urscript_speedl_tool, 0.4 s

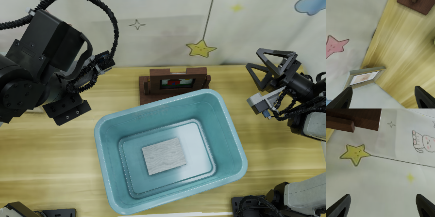R 253 553 323, -80 -2 59, -9 -98 -15, 93. L -192 475 215, -11 90 43, 45 43 -78, 93. Camera 726, 3 95 33, 100 -3 0

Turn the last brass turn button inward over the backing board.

speedl(in_tool([0.000, 0.000, 0.000, 0.00, 0.01, 0.00]), a=5) # right
rq_move(0) # right
speedl(in_tool([-0.001, -0.001, 0.000, 0.00, 0.00, 0.00]), a=5) # left
rq_move(0) # left
